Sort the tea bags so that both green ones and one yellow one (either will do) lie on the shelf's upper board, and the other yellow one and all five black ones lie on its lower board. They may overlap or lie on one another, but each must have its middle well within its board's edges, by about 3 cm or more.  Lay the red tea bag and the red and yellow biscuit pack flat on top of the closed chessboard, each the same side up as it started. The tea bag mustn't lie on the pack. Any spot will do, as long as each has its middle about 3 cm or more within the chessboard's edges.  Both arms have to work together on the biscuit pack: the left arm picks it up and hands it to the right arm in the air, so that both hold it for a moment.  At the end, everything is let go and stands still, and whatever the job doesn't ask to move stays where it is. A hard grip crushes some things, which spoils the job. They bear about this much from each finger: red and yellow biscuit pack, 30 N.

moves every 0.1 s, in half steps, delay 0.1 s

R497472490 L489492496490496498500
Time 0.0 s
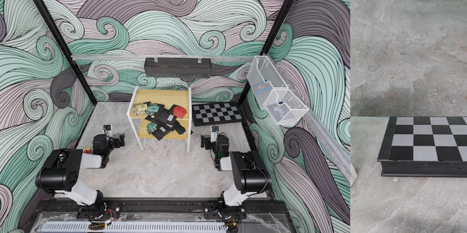C550 R553702382486537592599502514090 L409704385503542591600495499090

R493444478498504499500 L476484489481492499500
R490416470 L466472487475490499500
R491432479 L472468496484492498500
R494446481494506500500 L471480491477490498500
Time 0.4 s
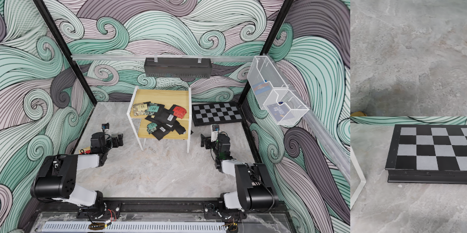C550 R552692379486535593599501515090 L407701383501548588600495502090

R495454479487508499500 L470494482469490497500
R492432471489508500500 L463486479465488497500
R497434480497508501500 L471478487477490498500
R500438478495508502500 L472480483475490499500
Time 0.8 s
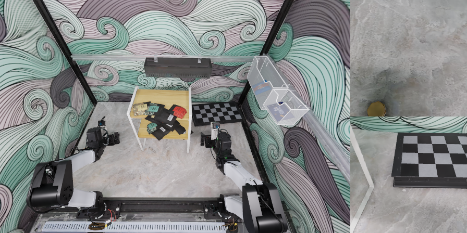C550 R550683375488537592599500513090 L402699382497559581600495508090

R497446473489510500500 L470486478471490498500
R492428469491510501500 L461476479468488499500
R496432477497508501500 L469474486478490500500
R501434475496510500500 L471478480477490500500
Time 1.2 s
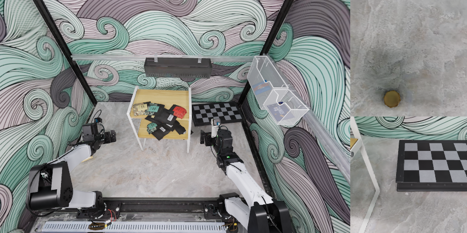C550 R548673372490538592599501511090 L398697381494569572599495513090

R502440473492510499500 L469482475470490499500
R495422468494508500500 L460474476468488499500
R499430474497508501500 L468480483477490500500
R502432471497510501500 L471494476472490500500
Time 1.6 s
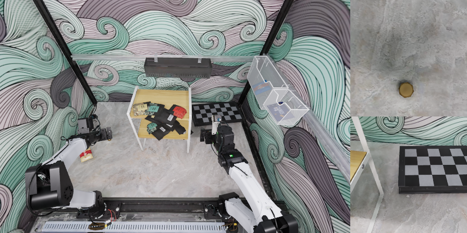C550 R547662369492540591600500509090 L393692379492576564598495518090

R501436468496510500500 L471502470466490500500
R496420464496510500500 L463492473464488499500
R502430473500508500500 L469488480474492501500
R505428470500510500500 L469492473473492498500
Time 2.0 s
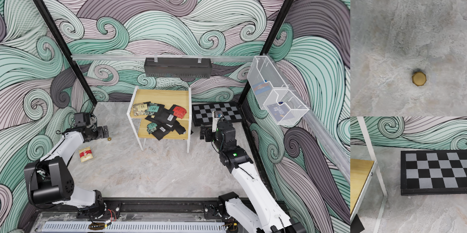C550 R545652365493541591600500507090 L389691377490584553597497524090

R506432466496512500500 L467498468470490495500
R499416463496510500500 L459494472468488494500
R502432473499510502500 L470494478475492497500
R504442472496512499500 L472496472474492494500
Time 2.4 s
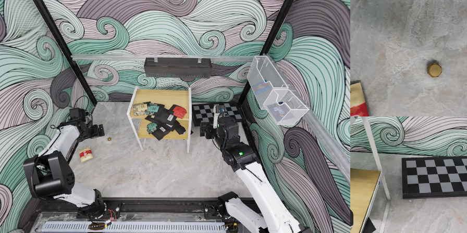C550 R544640361495541591600500506090 L384690375489590542596498529090

R501446468493512497500 L469498469471490491500
R498428467494512498500 L460496470469486490500
R487420467498514499500 L457498467464484486500
R478428468496516500500 L457502460461484483500
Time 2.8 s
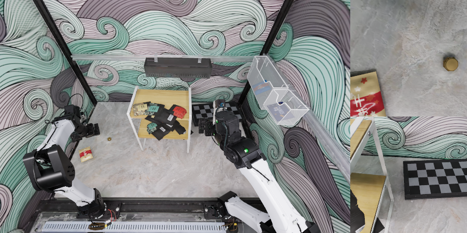C550 R541630357496543590600500504090 L378690373490595531593498536090

R481452476494514498500 L467504462465488485500
R474468484493518497500 L469506458465488485500
R464482488493520497500 L472506455463488484500
R457478490496518500500 L474504462465488485500
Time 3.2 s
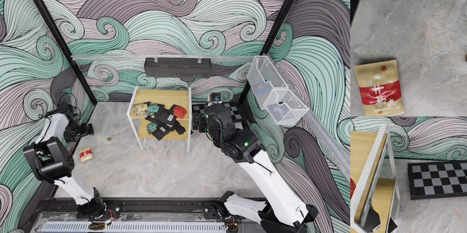C550 R533621355498545589600499503090 L370691370494599516590498544090

R454486497496518500500 L474508462465488485500
R455490500498520499500 L481510461465488485500
R449488500498518499500 L483510461465488485500
R468492501500516500500 L490506464473490487500
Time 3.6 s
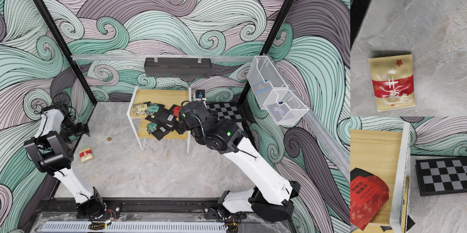C550 R520620355500548587600498500090 L365692369500600503587499549090

R478492500500516500500 L496518466475492488500
R485490499502516501500 L501526470478496490500
R479484498504512501500 L498530478480496490500
R481490499503510499500 L497530480482498491500
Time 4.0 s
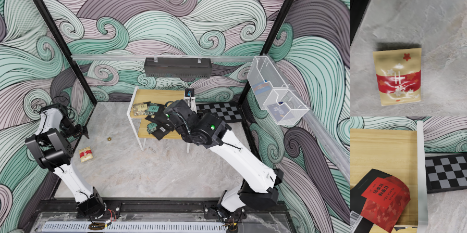C550 R512620356503550587600499497090 L363696366504600494586499552090

R487494499501510498500 L496524481484498492500
R494490500503510499500 L498516484487498495500
R496490500503510499500 L499512485487500495500
R496492499503508497500 L499510485489500496500
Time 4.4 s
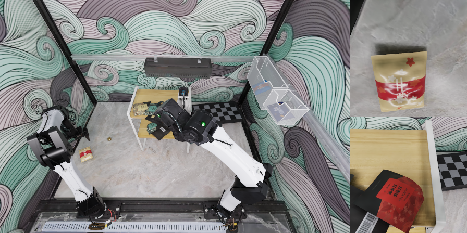C550 R508620356505551586600499495090 L363700365507599490585499553090

R494490500503508497500 L499512485487500495500
R494492500503506497500 L498514484487500495500
R500492500503506497500 L498510484489500496500
R507494498503506497500 L498504484491500496500
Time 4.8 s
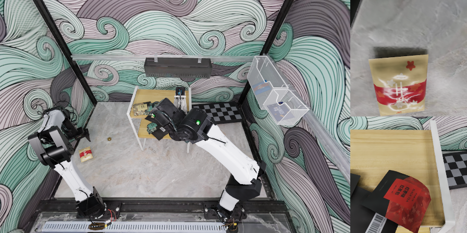C550 R505620356506551586600499494090 L363703365508599488585499553090

R510490497503506497500 L499498485493500497500
R509490499505506498500 L499496485493500497500
R507490498505504498500 L499496485493500497500
R507492498505504498500 L499496485493500497500
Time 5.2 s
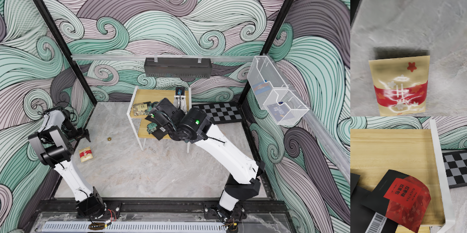C550 R505619356506552585600499493090 L363703365509599487585499553090

R506492500503504497500 L499496485493500497500
R506492500503504497500 L501496485493500497500
R506492500503504497500 L501498487493500497500
R506494500505504498500 L502500490494500498500
R506494500505504498500 L501500492
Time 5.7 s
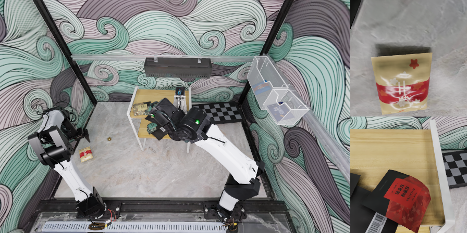C550 R505619356506552585600499493090 L362703365509599486585499553090

R506494500503504497500 L501500492
R504496500 L501500492
R504496500 L501500492
R504494500 L501500492
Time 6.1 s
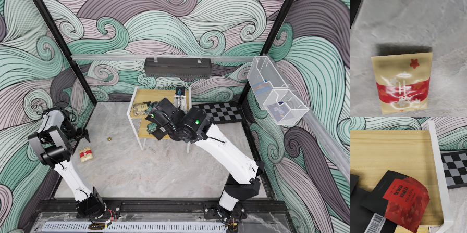C550 R506619356507551585600499493090 L362703364509599486585499553090

R504494500 L503500493
R504494500 L502500494
R504494500
R504494500
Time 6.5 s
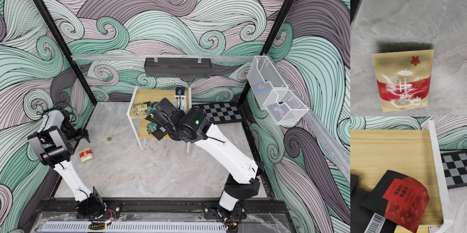C550 R506619356507552585600499493090 L363703364510598485585500553090

R504494500
R504494500
R498504527509514493500
R494516555513526488500
R491522563513528488500
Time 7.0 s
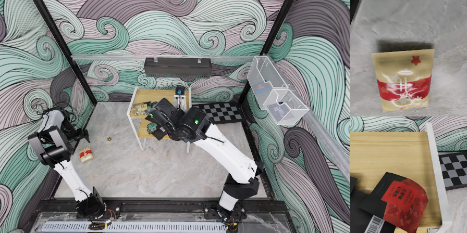C550 R505619357510550586599497490090 L363703364510598485585500553090

R489528573516532487500
R494520577521536491500
R499506566522532493500
R503510548514524497500
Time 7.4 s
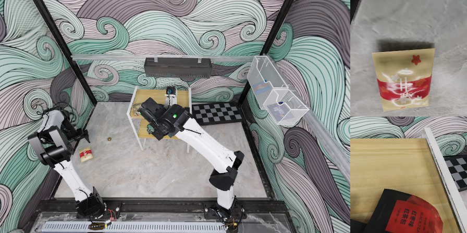C550 R502626368526544586596489476090 L363703363510598484585500553090

R508518531506518500500
R513520516499512504500
R514526509493508506500
R511536506488506504500
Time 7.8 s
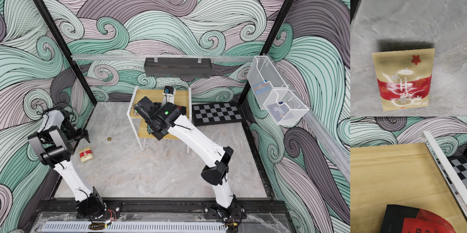C550 R501629373533541585594490468090 L363703363510598484585500553090

R506546502483502504500
R509544499484500502500 L490526505504504501500
R512538496485500501500 L480550507507506505500
R517528494485498501500 L476570508507508505500
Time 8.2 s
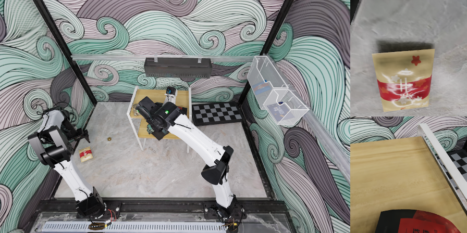C550 R502631374534544583594493466090 L362703364510598485585500552090

R523528491484498498500 L474578507507506505500
R523530490481500506500 L479570511509504505500
R521532489480502514500 L485560511509502505500
R519532488480502520500 L491554512507502505500
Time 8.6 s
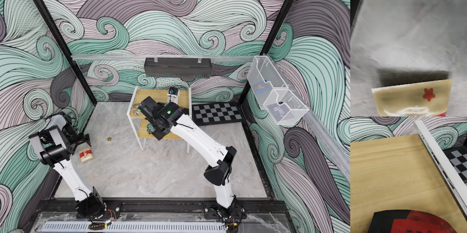C550 R504632374533546582593496464090 L360714363509599485587500550090

R520530486480504524500 L492552510505500504500
R518526486481502516500 L495540507
R514522486484500509500 L497526503
R512516485486498503495 L497514503504500501495
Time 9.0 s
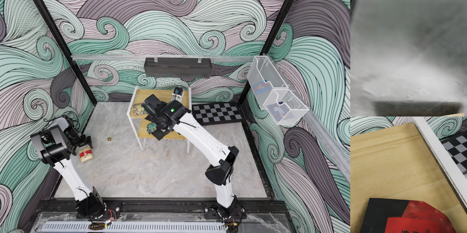C550 R505634374530552580592504462090 L359720364508599487587500550090

R512516485487498501495 L499510502504500501495
R512516485487496501494 L500510500504500501494
R509516486487496499494 L500510500504500501494
R509516486487496499495 L500510500502500501494
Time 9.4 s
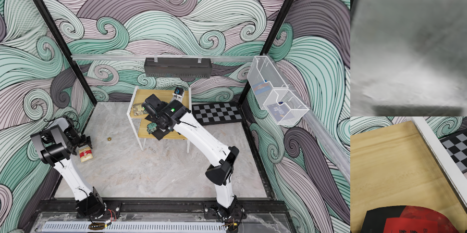C550 R505634374530553579592505462086 L359720364507599487587500549083

R509514488487496499495 L500510500502500501494
R509516488487496499507 L500510500502500501494
R509516488487496499500 L501510498502500501494
R509514488487496499500 L501510498502500501494
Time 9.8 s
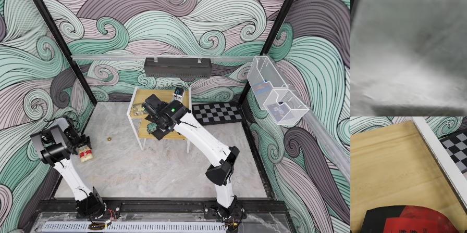C550 R505634374530553579592505462086 L359720365507599487587500549075

R509514488487496499500 L501510498502500501494
R509516488487496499500 L501510498502500501494
R509516488487496499500 L501510498502500501494
R509514488487496499500 L501510498502500501494
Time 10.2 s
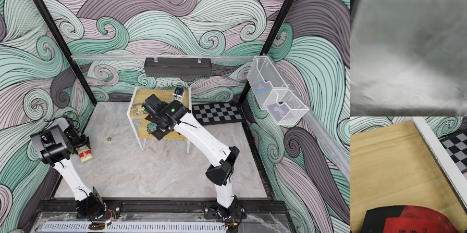C550 R505634374530553579592505462086 L359720365507599487587500549067

R509516488487496499500 L501510498502498501494
R509514488487496499500 L501510498500498500494
R509514488487496499500 L501510498500498500494
R509514488487496499500 L501510498500498500494
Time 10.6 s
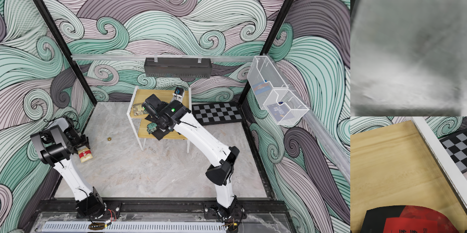C550 R505634374530553579592505462086 L359720365507599488587500549060

R509514488487496499500 L501510498500500500494
R509514488487496499500 L501510498500500500495
R509514488489498500500 L501510496500498500507
R504486489502498494500 L505480498
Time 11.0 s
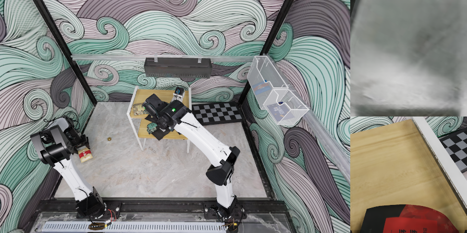C550 R506634373529554579592505462085 L359720365507599488587500549059

R502456490513498488500 L509450499
R500430489524498481500 L511422500
R501404492536500477500 L512394502
R504422501534502479500 L509396504
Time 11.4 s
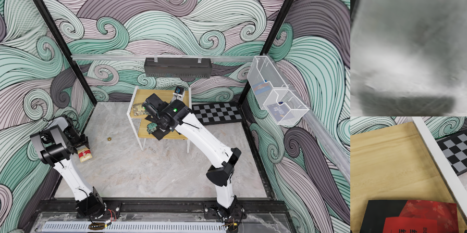C550 R505631371528553580594504465085 L359717364507599487587500549059

R505436508531506482500 L513408499
R508444512528508489500 L517428494
R510448512526510493507 L517442494
R510456512524510492500 L514446497
